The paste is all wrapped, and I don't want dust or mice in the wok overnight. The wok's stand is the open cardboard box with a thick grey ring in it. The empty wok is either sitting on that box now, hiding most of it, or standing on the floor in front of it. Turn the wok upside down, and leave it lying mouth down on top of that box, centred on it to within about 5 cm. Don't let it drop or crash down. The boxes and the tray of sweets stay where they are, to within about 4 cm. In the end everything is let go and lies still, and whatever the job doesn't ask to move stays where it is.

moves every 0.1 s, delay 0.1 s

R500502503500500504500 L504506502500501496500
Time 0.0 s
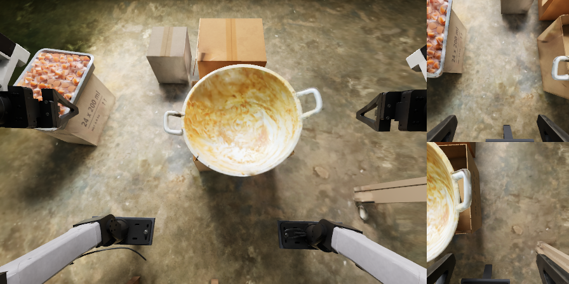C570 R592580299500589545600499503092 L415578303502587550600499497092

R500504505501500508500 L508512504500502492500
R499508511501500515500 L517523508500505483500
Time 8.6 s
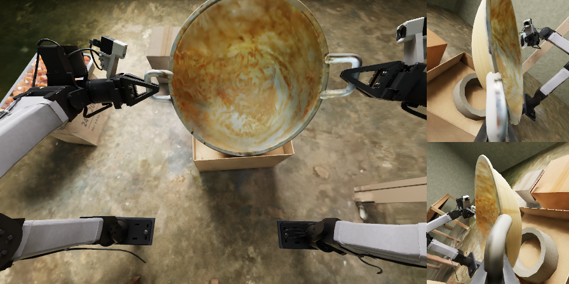C570 R572573320412515546542569559011 L466585324598508517518443420012

R509499512544501476490 L507448503558507502490
R509499513545502476490 L508451503560507503490
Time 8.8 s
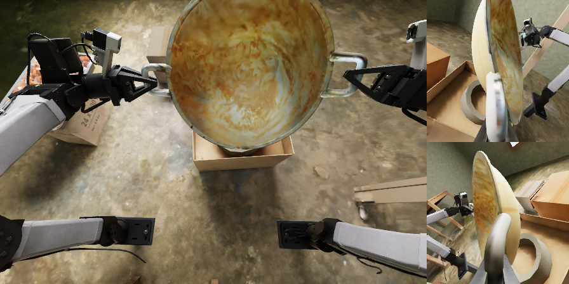C570 R572571318413511548544558568011 L465581325598507517518457411012

R509501515546502475490 L508456503562507503490
R509500515548502475490 L509460504563507504490
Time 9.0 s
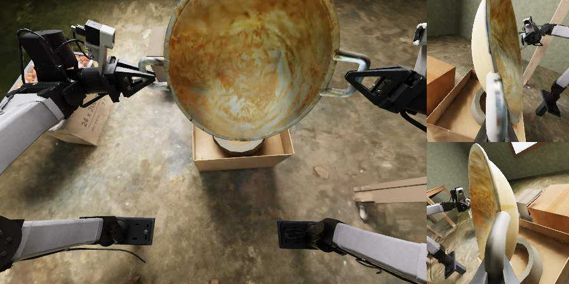C570 R572570317413508549547546576011 L465577326598505517518474405012

R509501517549502474490 L510467505563507504490
R509502518551502473490 L511473506564507505490
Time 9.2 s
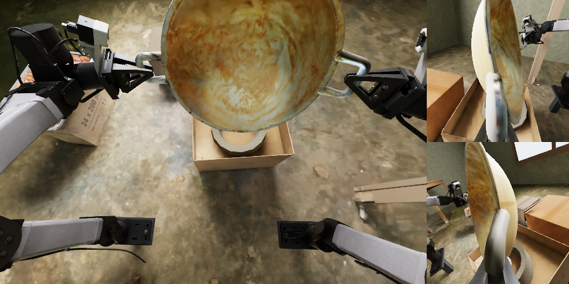C570 R572571316413505549548532582011 L465574327598503518518492402012

R509504519552503472490 L512482507564507505490
R509505519554504471490 L512488508566506506490
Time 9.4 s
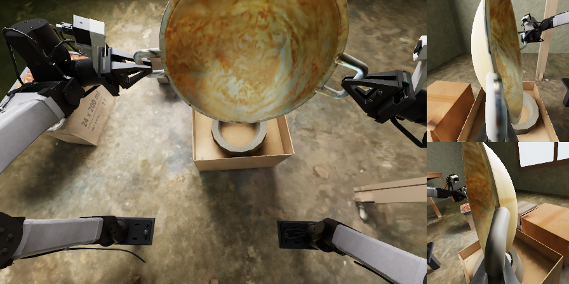C570 R572573316413502549548518586011 L465573328599502517516509402012

R510506520557505468490 L512494508568505506490
R510506521559506467490 L513499508569504506490
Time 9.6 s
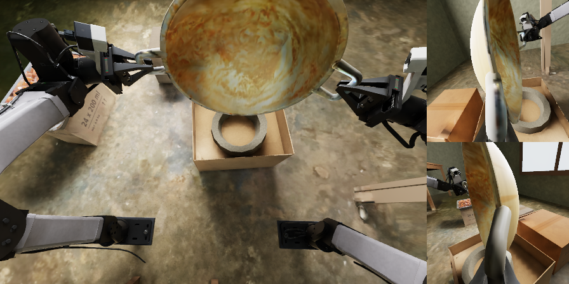C570 R572577316412501548548504588011 L465574329599501514514526404012

R510510522560506466490 L512508509570503506490
R510514522560506467490 L512517510568501506490
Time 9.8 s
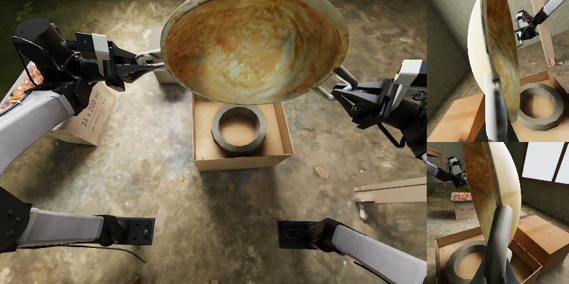C570 R572580316412500548548484586011 L465575329599500510509546412012

R510520524558506467490 L511526512565498505490
R510527525557505468490 L510532514563496504490
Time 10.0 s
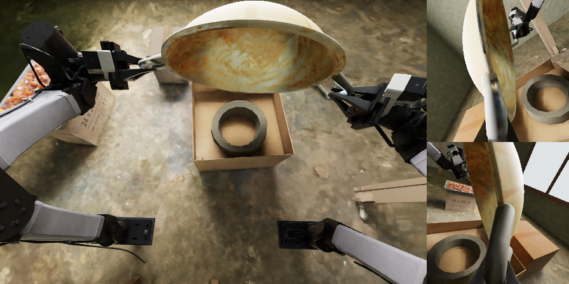C570 R572583316413500549545462581011 L466578328600500505504565424012

R509530525555505468490 L509536516560494504490
R508533524555505469490 L508536517559492503490
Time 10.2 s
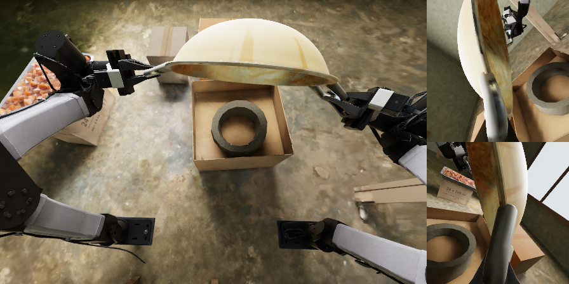C570 R572588318413500549540444572011 L467584328600501502500579439012

R506535523554504469490 L506537518558491503490
R506538523554504469490 L505539519557490503490
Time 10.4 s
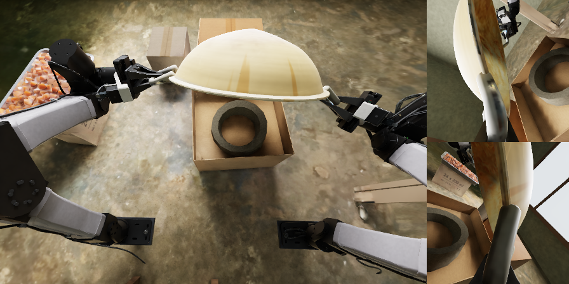C570 R573594319413500549534428560011 L467590328600502500498590456012

R505536522551504470490 L505537519553489502490
R505536520548504471490 L504535519550489502490
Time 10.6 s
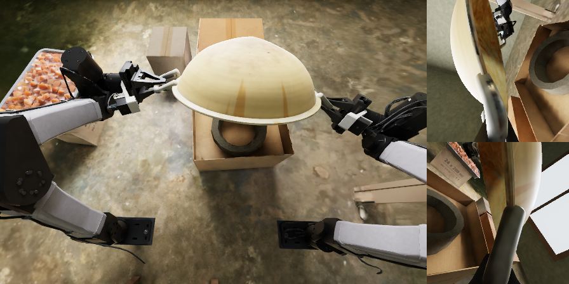C570 R573600321412500548525415546012 L468597328600503499497596473012

R505534518543504474490 L504533519544488502490
R504533517539504476490 L503531519540488502490
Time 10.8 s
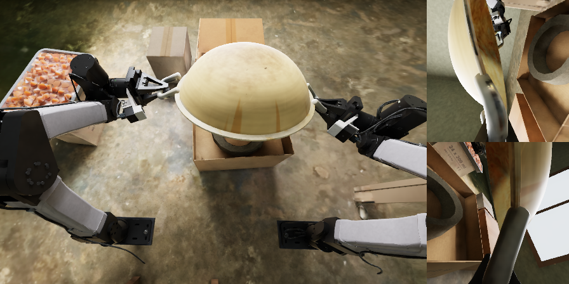C570 R573605322412500548517407532012 L468603329600503498497600491012

R504531516531504480490 L503528517531488502490
R504528515525504484490 L503527517524487502490
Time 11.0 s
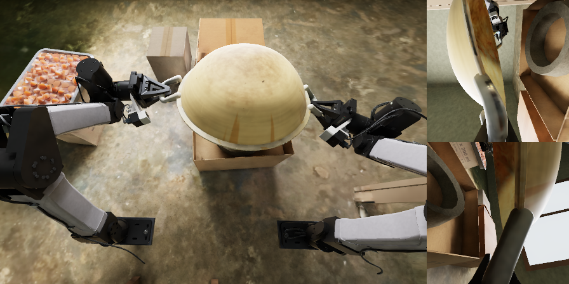C570 R573609322412501547509402519012 L468607329600504498496600505012

R504521514519505488490 L503520516517487501490
R504517514513505491490 L503517516511487501490
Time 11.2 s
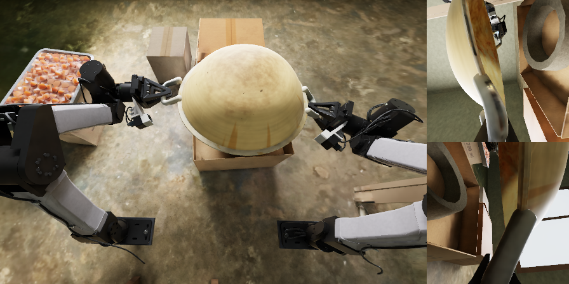C570 R573612322412501547504401511012 L468609330600504499496599515012

R504513513511505492490 L503514516508487501490
R504511512509505493490 L503512515506487501490
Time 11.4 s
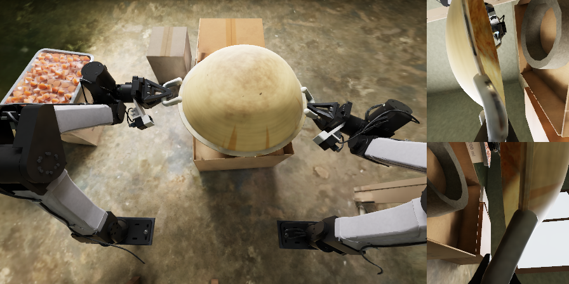C570 R573613323412501547503400508012 L468610330600504499496598518012

R504511512508505494490 L503512515505487501490
R504511512506505495490 L503512516504487500490
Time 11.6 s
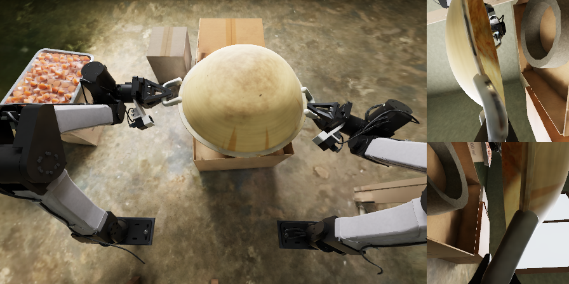C570 R573613323412501547502400505012 L468611330600504499496598520012

R504510512505505495490 L503511516502487500490
R504507511505506495490 L503507517502487500490
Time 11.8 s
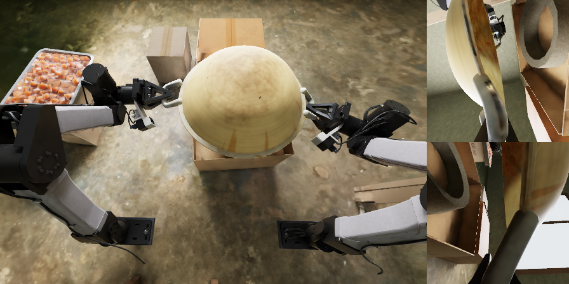C570 R573614323412501547501400504012 L468612329600504499496598521012

R504502511504506496490 L502502518502487500490
R504500511504506496490 L502500519501488500490
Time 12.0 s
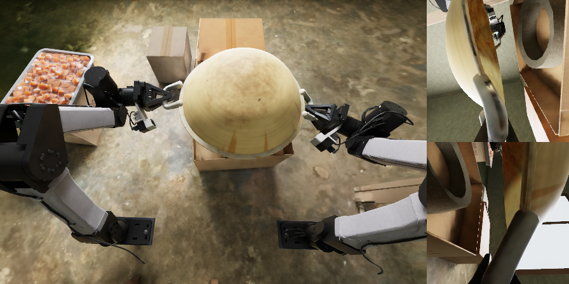C570 R573615323412501547500400503012 L468613329600504500496597522012

R504500510503506497490 L502500519500488500490
R504501509501506497490 L502501518498488500490
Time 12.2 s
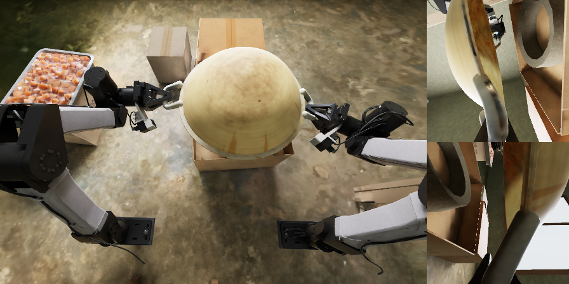C570 R573615323412501547499400501012 L468613329600504500496597525012

R503501508500505498490 L501501518497489500490
R503502507499505499490 L501501517497489500490
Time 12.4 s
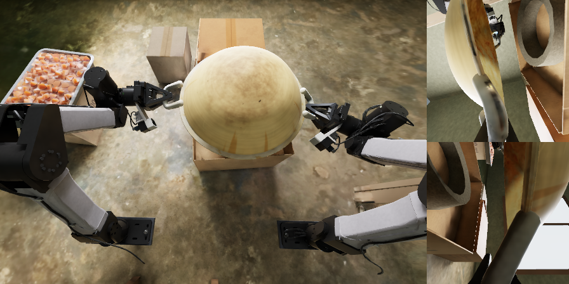C570 R573615324412501547499400500012 L468613329600504501496597526012

R503502506499504499490 L501501517497490500490
R502501506499504499490 L500501516497490500490
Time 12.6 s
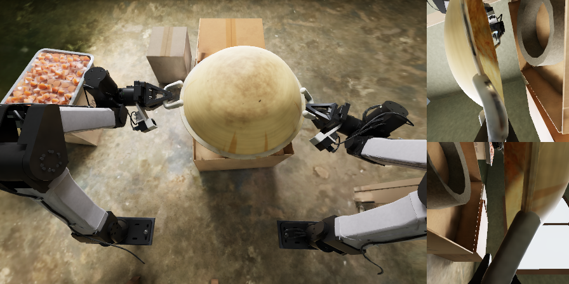C570 R573615324412501547499400499012 L468613329600504501496597526012

R502502506499504499490 L500501516497490500490
R502502506499504499490 L500501516497490500490
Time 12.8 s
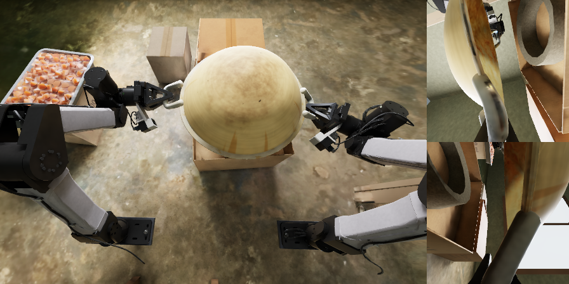C570 R573615324412501548498400499012 L468613330600504501496597526012

R503515506499504499490 L501514516496490500490
R504527506498504499490 L501528516496491500490
R505543505498505500490 L501544515495491500490
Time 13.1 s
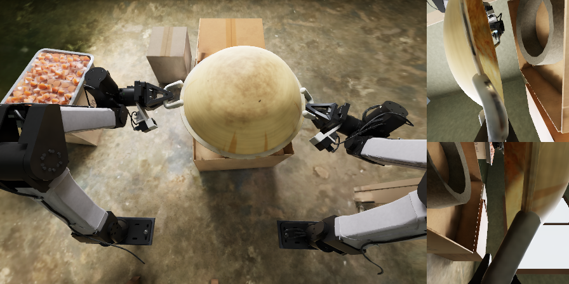C570 R573616324412501548498400499012 L468615330600504502496597526012

R505551504497505500490 L501552514495491500490
R505549503498505500490 L501551512495492500490
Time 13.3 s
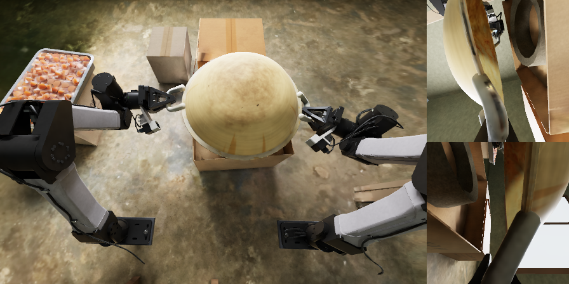C570 R574623325412501548499400500012 L469622331600504502495597525012

R505543501498505500490 L501545511495492500490
R505530501500505499490 L500532510497493500490
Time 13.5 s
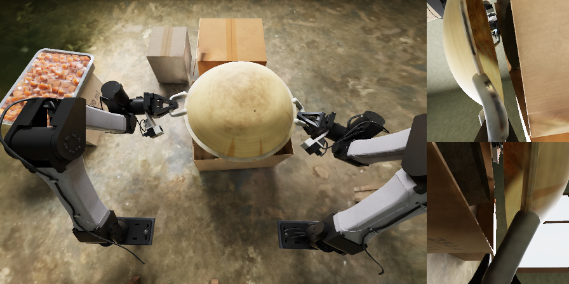C570 R574632325412502548500400502012 L469630331600504503495597523012

R505520502500505499490 L501521510497493500490
R505513502501505499490 L501514511498493500490
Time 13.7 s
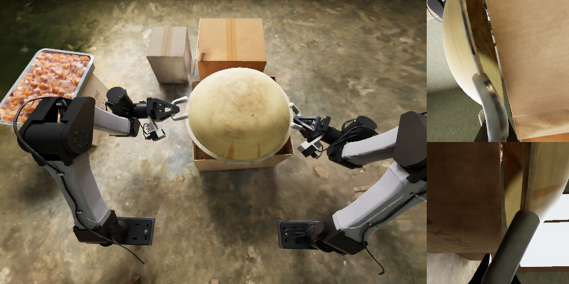C570 R574637324413502548500400503012 L469636331600504503495597522012

R505513503501504499490 L500513511498494500490
R505515503500504499490 L500515511497494500490
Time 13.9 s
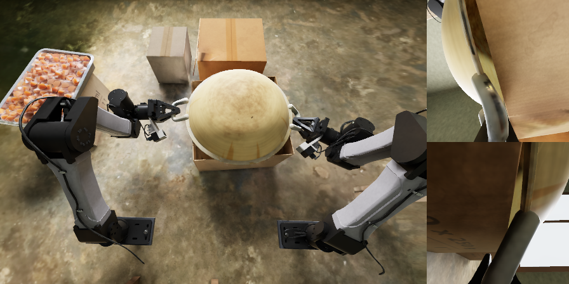C570 R574639324413502549500400502012 L469638331600504504495597523012

R505515504500504499490 L501515511497494500490
R505511504500504499490 L501510511497494500490
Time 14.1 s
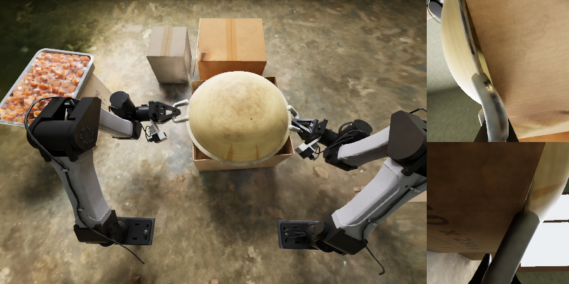C570 R574641324413501549500400502012 L469640331600504505495597523012

R505511504499504500490 L500508511496495500490
R505511504499504500490 L500508511496495500490
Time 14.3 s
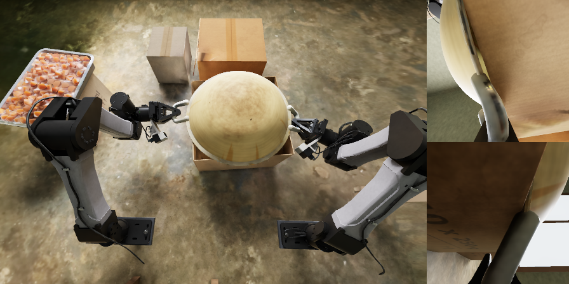C570 R574640324413501549499400501012 L469640331600504505495597524012

R505512504498504500490 L500508511495495500490
R505512504498504499490 L500508511495495500490
